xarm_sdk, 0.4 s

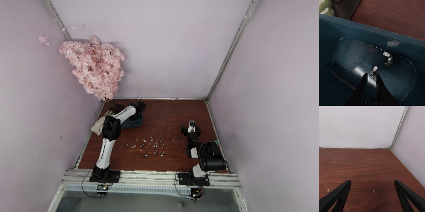R 363 -318 111, 97 -13 -22, -12 -99 7, 93. L 465 192 39, 21 39 -89, 53 -81 -23, 19. Camera -101 -86 930, 63 3 -77, 3 -100 -1
right.set_servo_cartesian([362.7, -318.0, 110.8, 161.8, -76.3, 10.8])
right.set_gripper_position(845)
left.set_servo_cartesian([465.2, 191.6, 39.5, -165.4, -22.3, 27.6])
left.set_gripper_position(174)

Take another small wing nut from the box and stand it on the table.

right.set_servo_cartesian([362.7, -317.8, 110.8, 161.7, -76.4, 11.0])
left.set_servo_cartesian([464.8, 193.4, 25.8, -165.2, -22.2, 27.5])
left.set_gripper_position(167)
